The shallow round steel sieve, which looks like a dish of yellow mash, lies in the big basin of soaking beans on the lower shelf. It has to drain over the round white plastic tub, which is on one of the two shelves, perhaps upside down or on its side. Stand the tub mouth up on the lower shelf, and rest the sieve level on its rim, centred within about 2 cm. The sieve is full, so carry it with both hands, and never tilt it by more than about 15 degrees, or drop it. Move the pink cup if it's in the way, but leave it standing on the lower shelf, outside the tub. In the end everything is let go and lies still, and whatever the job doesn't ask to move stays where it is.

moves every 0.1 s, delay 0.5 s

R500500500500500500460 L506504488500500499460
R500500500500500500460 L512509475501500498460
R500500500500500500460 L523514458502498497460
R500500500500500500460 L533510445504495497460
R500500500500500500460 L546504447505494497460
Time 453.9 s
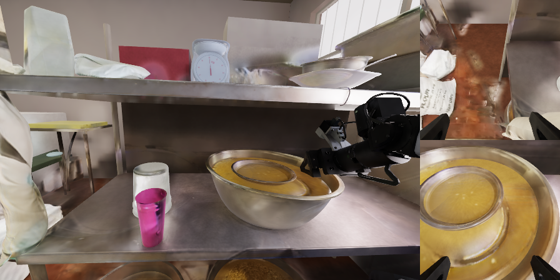C511 R580538358498553585600499503092 L346519347495555583600500507092

R500500500500500500477 L553503454506493496478
R501500500 L559505469506493494500
R502499501500502501500 L561508478505493492500
R496499501501502503500 L561508489505494492500
R491499501503503504500 L561508494504494491500
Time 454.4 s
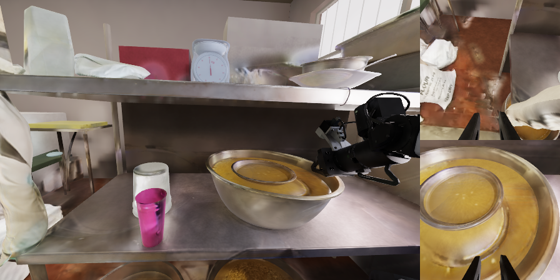C511 R580538358498553585600499503005 L349527331488557581598496517004

R481500501504502507500 L560511500504495490500
R475501501505502508500 L559513504503496489500
R472493502508502509500 L557517506502497488500
R472490503509502509500 L554519506501497487500
R474489504509503510500 L548519506502498487500
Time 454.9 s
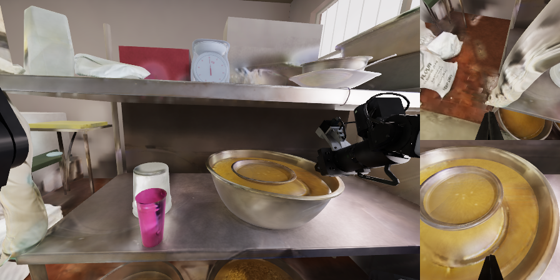C511 R578539358497554584600500503000 L369531320480555581596495527000

R474489504509503510500 L543517506502499489500
R473487505508503511500 L534513507504499490500
R472484506508503511500 L529509509505500492500
R471482508508504511500 L522505512507500492500
R469483508508504511500 L519501515508500492500
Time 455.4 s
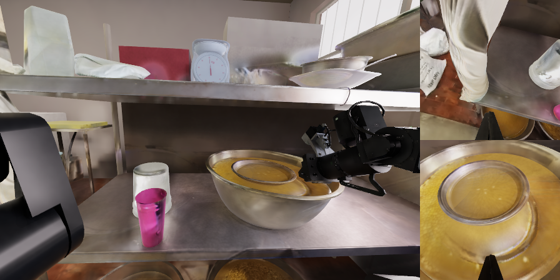C511 R564543357487553584599510509000 L393537323486554583596487525000

R467483509508504512500 L515497520510500491500
R466484511507504513500 L515493525512501490500
R462483512507504514500 L514490532513500488500
R458480512507503515500 L515487537514501487500
R451479512507502516500 L516487542514501486500
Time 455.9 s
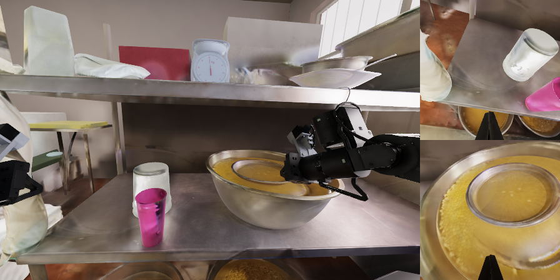C511 R549541356477548585597519516000 L410544327503552585596475512000

R447476512507502517500 L515488545512500485500
R444474513507502518500 L513492547511498485500
R443471513506502519500 L512492546511498486500
R445471515505502520500 L507491545511495486500
R445476516504501519500 L504490544511494486500
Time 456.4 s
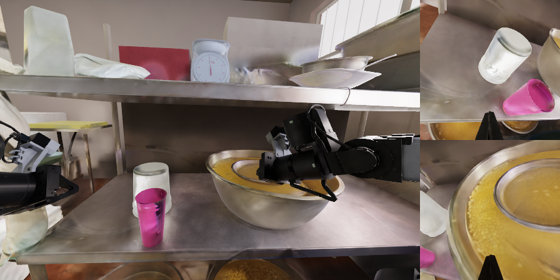C511 R528544356467547582594529521000 L423547338524543587590457496000

R447482517502501518500 L501490543512494486500
R447486517500500517500 L499490541512493485500
R447488519499500516500 L497489539512493484500
R447490520498499516500 L496486537513493484500
R446494522496498516500 L495485536513493483500
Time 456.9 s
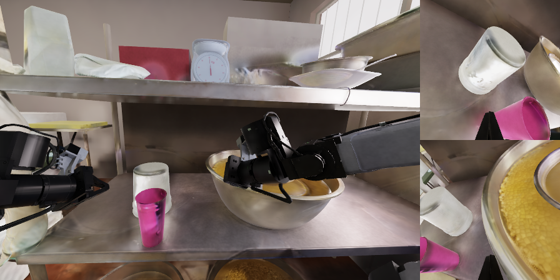C511 R508546358460545580589538524000 L429554352532540586582443496000

R445498523495496516500 L493482535513493483500
R445502525495495516500 L492482533513493482500
R447505526495494516500 L491482532513493481500
R452508529495494516500 L490482531513494480500
R457509533495494516500 L491482530513495480500
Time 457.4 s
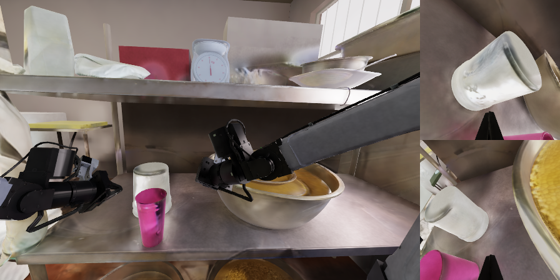C511 R490551365456547576586547521000 L429562365533535587570428503000

R466509536497495515500 L492483529512496481500
R471509535498496513500 L493483528512497482500
R477506529499496511500 L493482525511498486500
R480501525500497510500 L494483521510498489500
R485499521501498509500 L495485517509499492500
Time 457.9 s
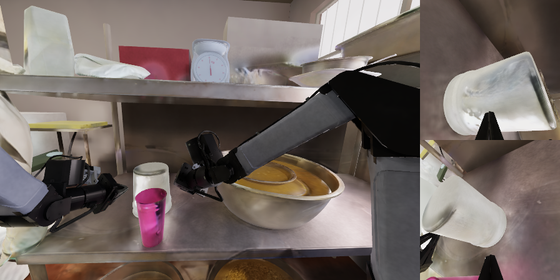C511 R473562373447550568579557520000 L426568375531528591552415509000

R488499521501499508500 L496491514507499494500
R490496517501499507500 L496489511506500497500
R491492513502500506500 L496485509506500498500
R491488510503500506500 L497481509507500499500
R491487509503499506500 L497482509507500499500
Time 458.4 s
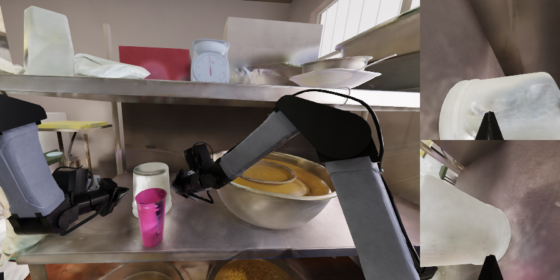C511 R468571382442551564576563518000 L424572382531522592536407510000

R491487509503499506500 L498483508507500500500
R491488509503499506500 L498483508507500500500
R493490508502500505500 L498486506506500500500
R496495505501500503500 L498491504504500500500
R499499502 L499496501
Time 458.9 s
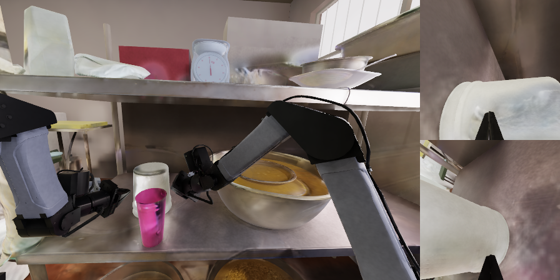C511 R468573384442551563575564517000 L424574382531522592533406511000

hold
hold
L500502500
L500502500
L500502500
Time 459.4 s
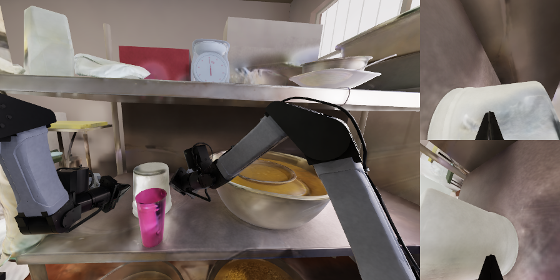C511 R466569387439547564572567519000 L423570385531516594533406505000

L500502500
L500502500
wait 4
R495501501 L503500502
R489502502499501499500 L506500505499498500500
R486500502 L510500504499499500500
R487500499499500499500 L512501502499500500500
R490501494499499499500 L510503500498501500500
R490502489498497499500 L508503499498502500500
R491504488498497499500 L507503499
R491503488499497499500 L508503499498502499500
